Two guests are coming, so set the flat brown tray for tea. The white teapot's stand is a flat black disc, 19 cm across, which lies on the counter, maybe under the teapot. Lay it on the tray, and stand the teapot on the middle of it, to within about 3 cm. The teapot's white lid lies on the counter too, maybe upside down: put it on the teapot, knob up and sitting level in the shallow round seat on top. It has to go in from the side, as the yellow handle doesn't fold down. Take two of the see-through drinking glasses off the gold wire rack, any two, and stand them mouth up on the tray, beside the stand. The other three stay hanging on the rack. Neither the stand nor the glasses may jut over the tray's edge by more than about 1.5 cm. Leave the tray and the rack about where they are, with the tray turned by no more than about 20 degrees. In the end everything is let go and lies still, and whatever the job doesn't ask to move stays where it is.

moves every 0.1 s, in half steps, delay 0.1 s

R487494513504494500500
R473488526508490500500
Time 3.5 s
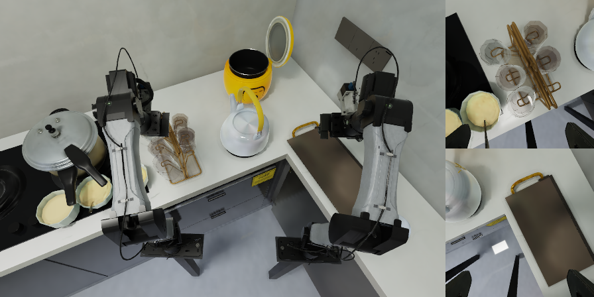C557 R581651363501587549600500498092 L443651366498588548600503498093

R445478549514480499489
R420468569520472499489
R397470584522470501484
R383474591522470503489
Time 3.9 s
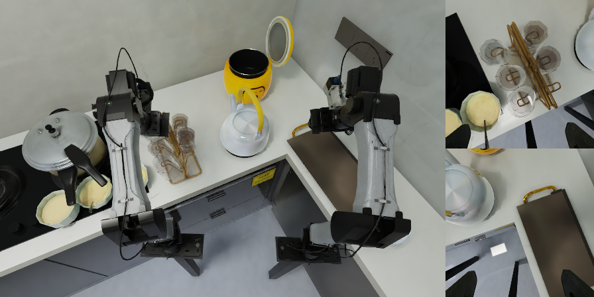C557 R569650373492583555599500514076 L443651366498588548600503498093

R371478583520474505486
R364480576520478507490
R368474568525484509495
R374470567527488511500
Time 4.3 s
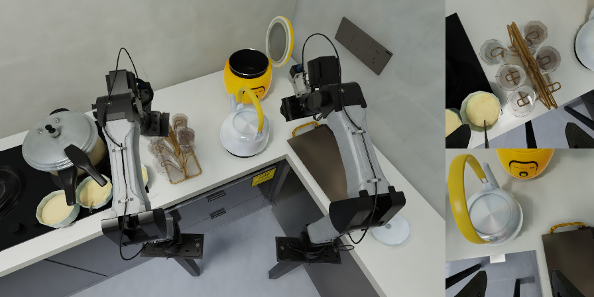C557 R545650386479577561595501532062 L443651366498588548600503498093

R395474564525492509500
R413480561521494509500
R439482550516498505500
R454480541516498505500
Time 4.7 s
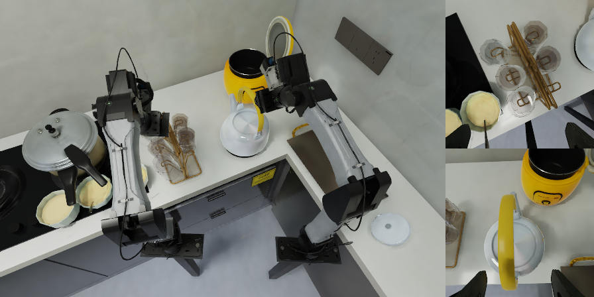C557 R529650396471570566592501539062 L443651366498588548600503498093

R473474526514500503500
R487474515510502503500
R492476508508504502500
R492476508508502502500
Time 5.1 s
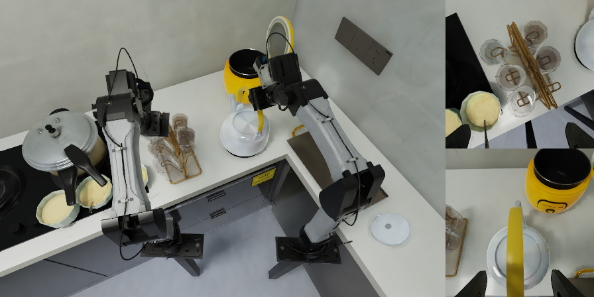C557 R526650398470568567592501540062 L443651366498588548600503498093

R492476508508502502500
R494476508506502504500
R494480506506502502500
R496488504
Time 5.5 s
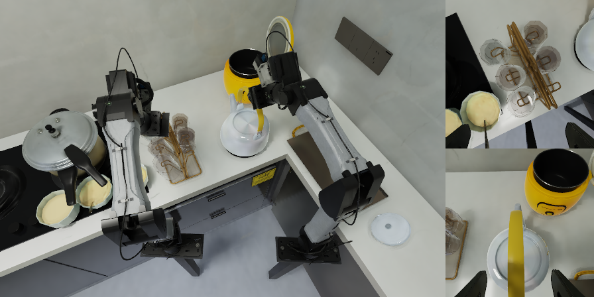C557 R525648399470566569592500539062 L443651366498588548600503498093

R498496502
hold
hold
hold
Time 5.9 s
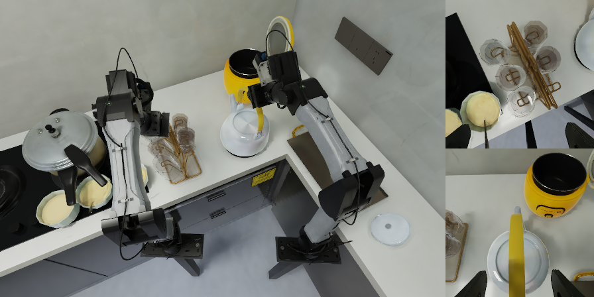C557 R525648399471565570592500539062 L443651366498588548600503498093

R493516510
R487532521
R485548525
R487562521492498496500
R489564517490498497500
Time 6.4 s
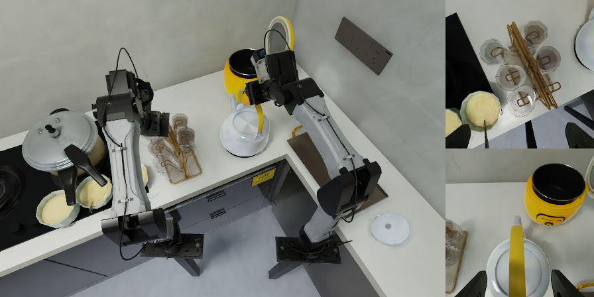C557 R523648404470562573592500539062 L443651366498588548600503498093

R491558513490498497500
R494546502490498497500
R496542500492498496500
R494540502492498498500
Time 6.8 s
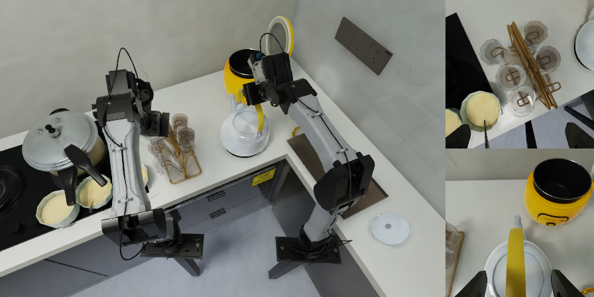C557 R522652407470563572592500539062 L443651366498588548600503498093

R494542504492498498500
R494546504492498496500
R492546504492498496500
R494542500492498496500
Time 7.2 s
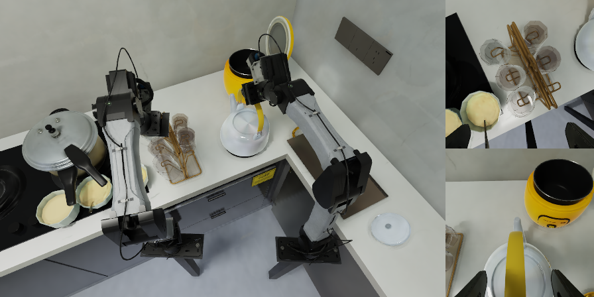C557 R521653409470562572592500539062 L443651366498588548600503498093

R498540498490498497500
R500536496492498496500
R500530494492498498500
R502528492492500498500
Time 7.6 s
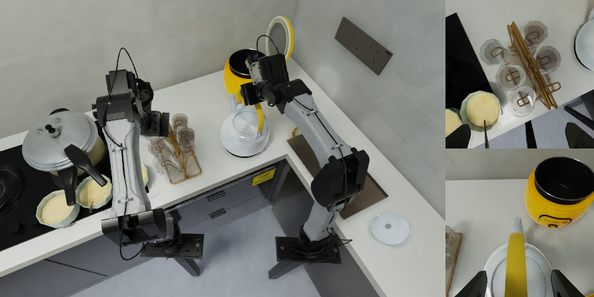C557 R520655410470563572592500539062 L443651366498588548600503498093

R502528492492500498500
R502528492494498498500
R500524494494498498500
R500514496
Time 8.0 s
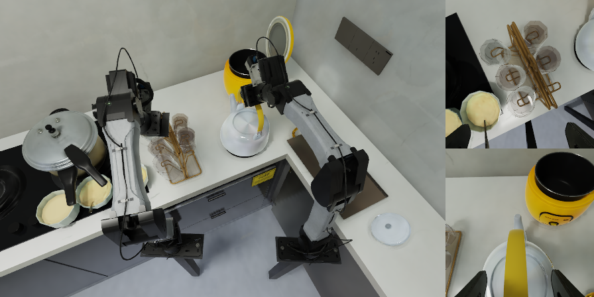C557 R520658409470564570592500539062 L443651366498588548600503498093

hold
hold
hold
hold
hold
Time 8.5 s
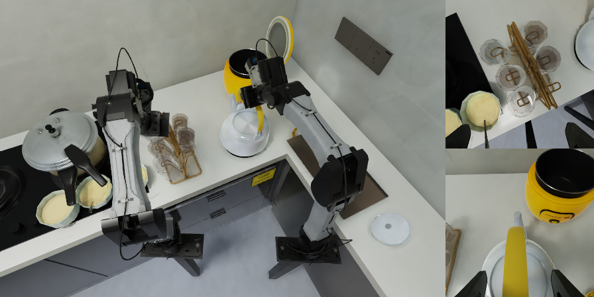C557 R520659409470565570592500539062 L443651366498588548600503498093

hold
R500498498500500500460
R500498498500500500460
R500498498500500500460
R502498500500500500477
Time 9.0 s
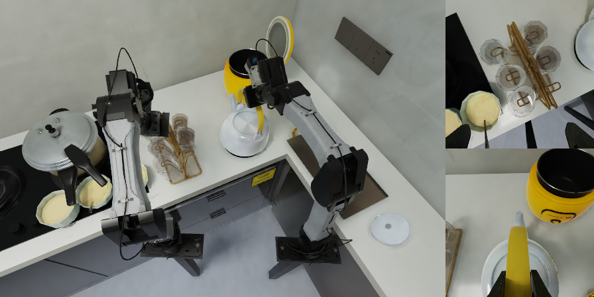C557 R520659409469565569592501540020 L443651366498588548600503498093

R504498500500502498481
R504498500500502498481
R504498502500502498481
R500486508506502502490 L503504516498498500500
R497472516510502503490 L506508534498494500500
R491454527518502507490 L516516565496490498492
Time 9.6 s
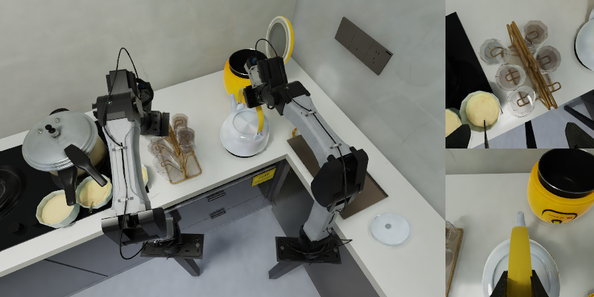C557 R520659409469565569592501540020 L444653368499589545600502498093

R488434537525502511490 L523516589498484500492
R490408533523502509490 L536520610500478500490
R495382522518502507490 L547522620502474502493
R510368507518502507490 L559528621506470502490
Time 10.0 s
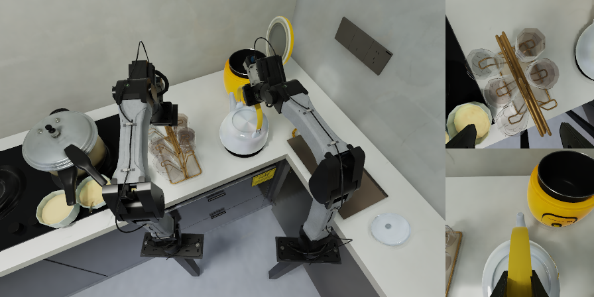C557 R519658411469565569592501540020 L449659381497592540600502502080

R524358495525504509490 L565534619508468504493
R547364483529506512490 L574538608510468503491
R569366478533510514490 L580540602510468503494
R594368465535512512490 L587544591512468503492
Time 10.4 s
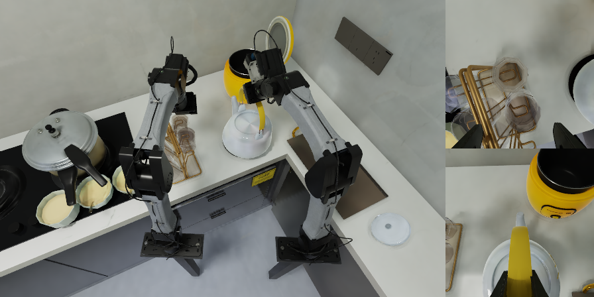C557 R523657410472571565592502538020 L465671401490592538599505513067

R607372446535512510490 L591546589516468503494
R607374438535510510490 L599552579518470503500
R603380438533508510490 L602554570518472503500
R595384439533506510490 L605558558520472503500
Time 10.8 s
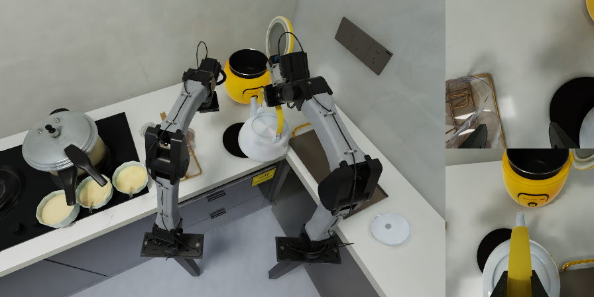C557 R542655403480571568596500528020 L482684413484591539597507523061

R589388437531504510490 L607558554522472501500
R584394435531504508490 L603556542522474501500
R584398435531502508490 L600554536522476501500
R583402437530502506490 L586544529522478499500
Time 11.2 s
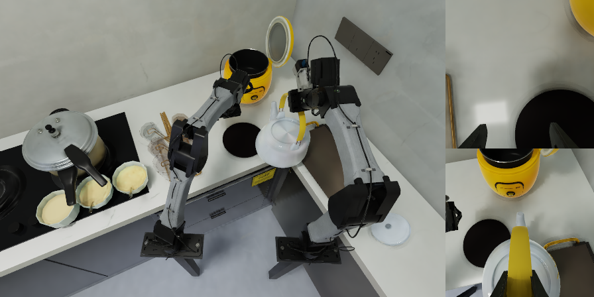C557 R560653394485571569598502519020 L500698418478588542594508532061

R581406437530500504490 L575536524522480499500
R577410440530500502490 L555520519520484499500
R575412440530498502490 L543510520520486499500
R573414442530498502490 L525496519516490497500
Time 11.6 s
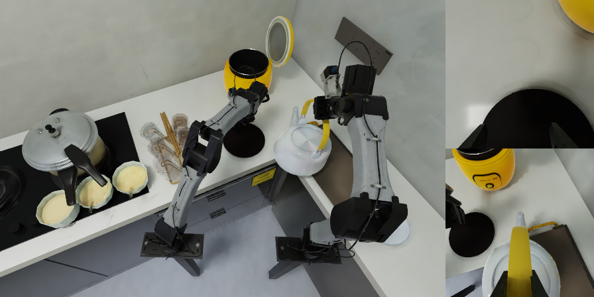C557 R578652385491572569599503510020 L511707419475586545592507538061

R569418444530496500490 L515488517514494497500
R565420444530494498490 L509484518512496499500
R563422446530492496490 L507484516510496499500
R561420448530492496490 L507486514508498500500
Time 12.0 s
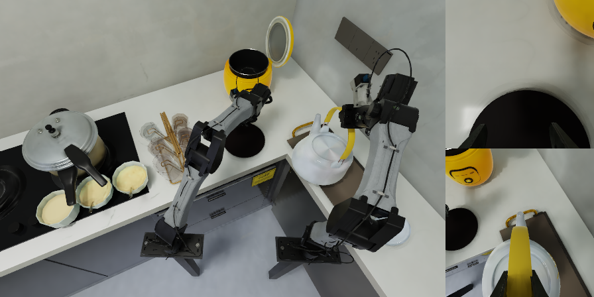C557 R596652376495573568600505502020 L512707419475585547591505540061

R561416452532492494490 L509486514508498500500
R562412460534492492490 L506490508506498500500
R564408468535492490490 L504496504
R569410474535490488490 L504500502
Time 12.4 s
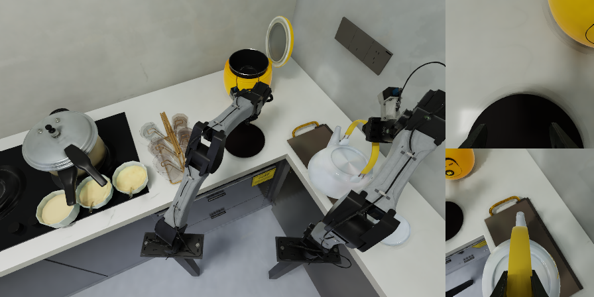C557 R611653364499574567600506494020 L512705421475583549591503541061

R571414474533490488490 L504500502
R571418474531492486490
R571420476529492486490
R559420485531492484490
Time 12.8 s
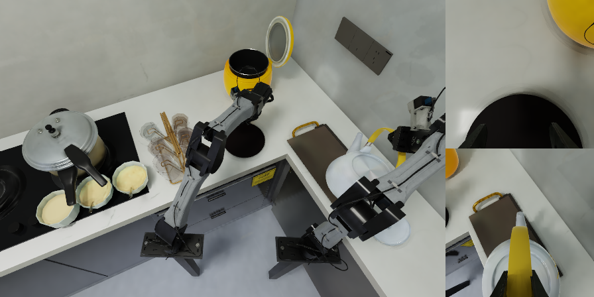C557 R627653356502574567599507489020 L513705421474583549591503541061

R548420491531490484490
R540420496531490484490
R536418496531492486490
R518420505531492486490
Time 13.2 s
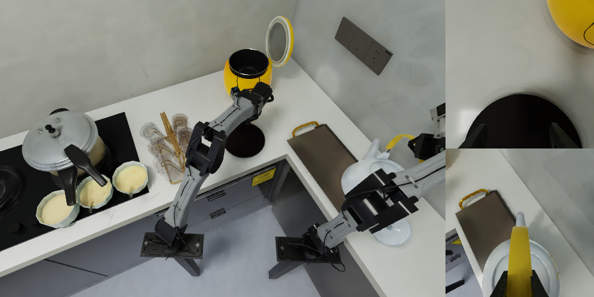C557 R638653351504574567599506487020 L513705421474583550591503541061

R503422514529490486490
R487422521529490486490
R485422521529490488490
R485422521529492488490
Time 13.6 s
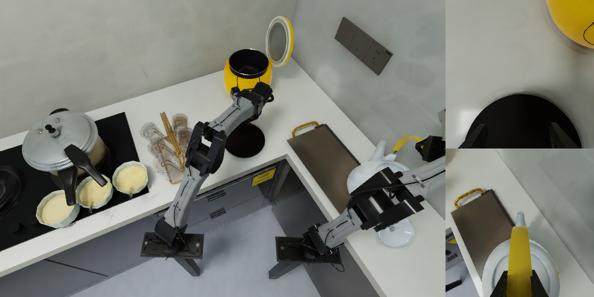C557 R640653350505574567599505487020 L513705421474583550591503541061

R485422521529492488490
R485428521528492490490
R483442517524492493490
R483458515520494497490
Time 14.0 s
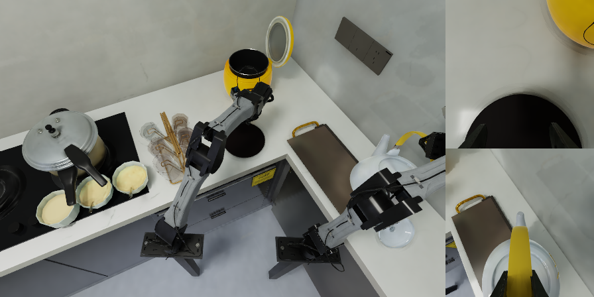C557 R640647351507570571599502489020 L513705421474583550591503541061

R485472511514494499490
R486476507510496499490
R490482503508498498490
R492486500
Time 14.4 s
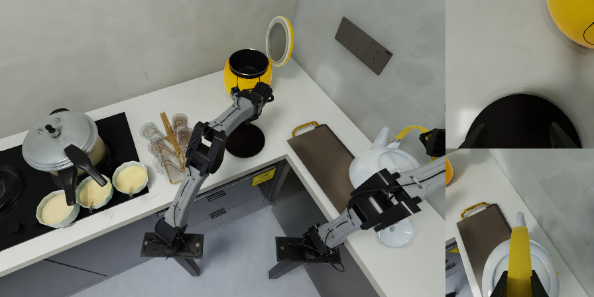C557 R639644353505566575600502491020 L513705421474583550591503541061

R496492500
R500502500
R504508502
R504510500
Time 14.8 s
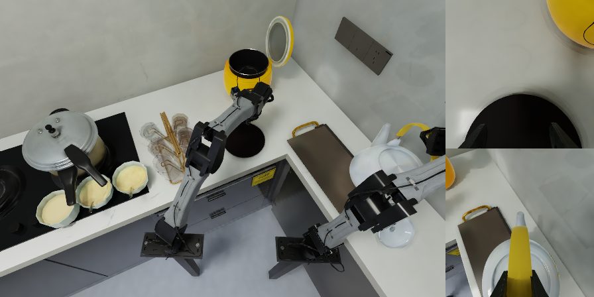C557 R638642352506564576600501492020 L513705421474583550591503541061

R504508500
R502510500
R502510500
R502510502
R502510502
R500510500
R500510500 L497508510
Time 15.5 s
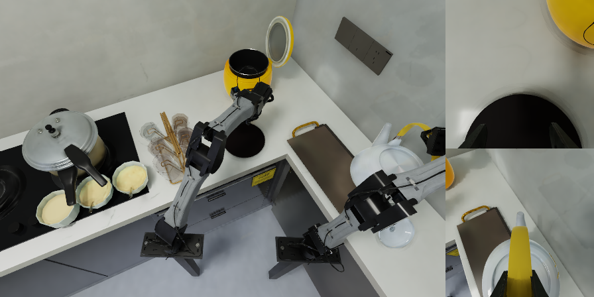C557 R638642352506564576600500491020 L513705421474583550591503541061

R500508500 L493516522
L484536541
L475552555
L465566558494500504500
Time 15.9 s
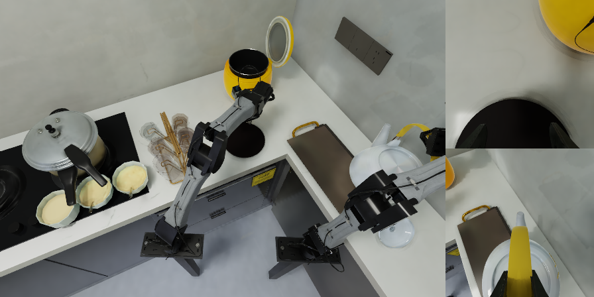C557 R638643352506564576600501491020 L514707425476582552591501541061

L459568558494500502500
L468564540
L479558523
L486548507
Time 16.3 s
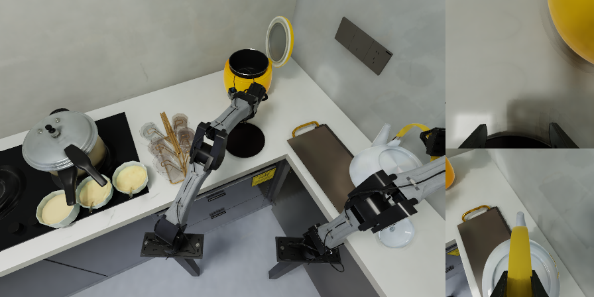C557 R638643352506564576600501491020 L511717434476582552591501542061

L486550493492502504500
L487548477490502505500
L492538466490502505500
L497522454492500504500
